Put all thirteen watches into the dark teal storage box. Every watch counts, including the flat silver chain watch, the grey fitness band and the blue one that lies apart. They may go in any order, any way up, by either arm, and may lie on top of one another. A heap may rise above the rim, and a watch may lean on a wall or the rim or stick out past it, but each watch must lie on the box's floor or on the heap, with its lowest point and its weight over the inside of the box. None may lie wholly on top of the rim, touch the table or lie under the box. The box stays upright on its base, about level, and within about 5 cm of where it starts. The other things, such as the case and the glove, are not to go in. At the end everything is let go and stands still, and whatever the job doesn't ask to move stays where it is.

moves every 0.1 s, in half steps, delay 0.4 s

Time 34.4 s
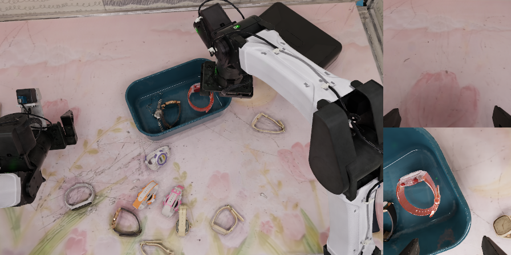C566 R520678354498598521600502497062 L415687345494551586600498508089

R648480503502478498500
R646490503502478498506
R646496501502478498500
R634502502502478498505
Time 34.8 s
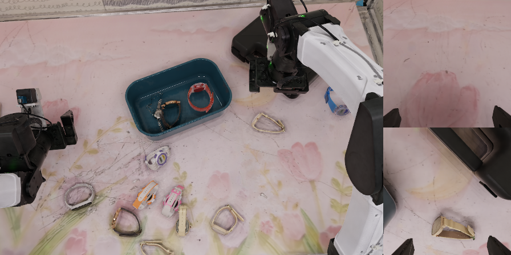C566 R548677355500598517600500499072 L415687345494551586600498508089

R624510506502478498500
R588514507502480500500
R560512510500480500500
R523498513504484500500
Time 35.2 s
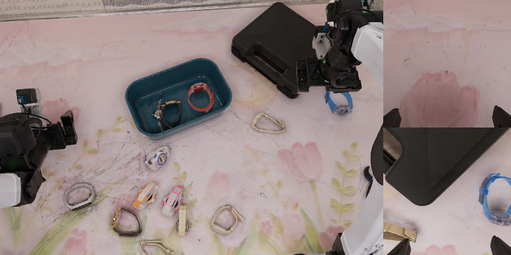C566 R575679356501599515600498503078 L415687345494551586600498508089

R503484516506488502500
R497480516508492502500
R495480514508496502500
R495482514506496502500
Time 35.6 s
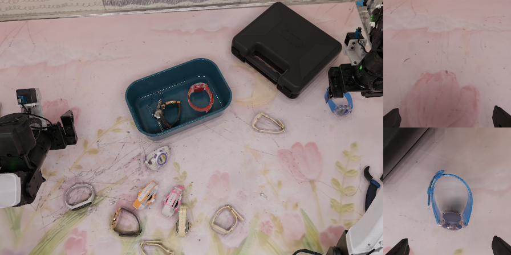C566 R591683355502599513600497508080 L415687345494551586600498508089

R495482512506498502500
R497482512506498502500
R496488506
R496494500
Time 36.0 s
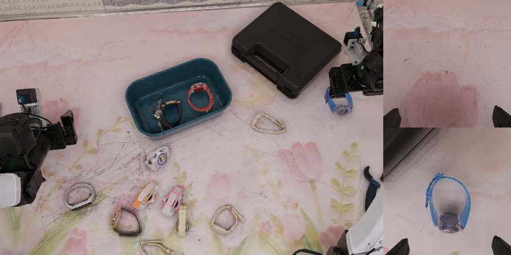C566 R592683355501599513599497512080 L415687345494551586600498508089

R498496498
R500496498
R500496498
R500496498
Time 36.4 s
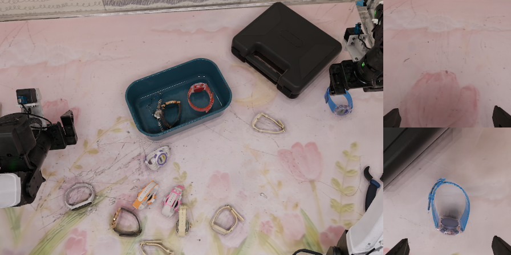C566 R591682357500599516599498513080 L415687345494551586600498508089

R500496498
R500496498
R500496500
R500496500
R500496500
R500496500
R503512512506502498500
R507526524510504497500
R504554526510506497500
R503580522506508498500
R501592512500508500500
R500596508494508502500
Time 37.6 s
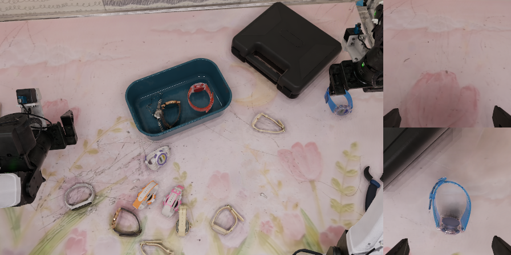C566 R591682357500599516599498513080 L415687345494551586600498508089

R496584498492506502500
R494572492490504501500
R495552490492504502495
R494542494492504500495
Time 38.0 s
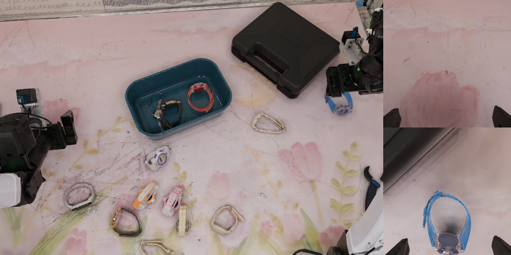C566 R592689360501598520599497511080 L415687345494551586600498508089

R494538492492504500492
R495538490492504502492
R495538490492504502492
R495538490492504502492
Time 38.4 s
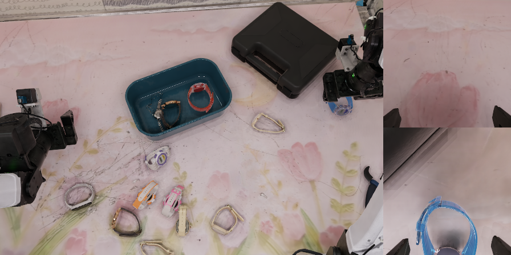C566 R592694360501598519599497510078 L415687345494551586600498508089

R495534490492502500492
R496520494496502500492
R500506500498500498492
R502502500500500498492
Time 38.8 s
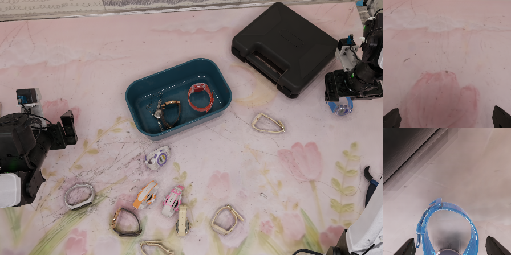C566 R592695360501598518599498510067 L415687345494551586600498508089

R502500500500500500495
R502500500500500500495
R497480486494500502506
R494458472486500503500
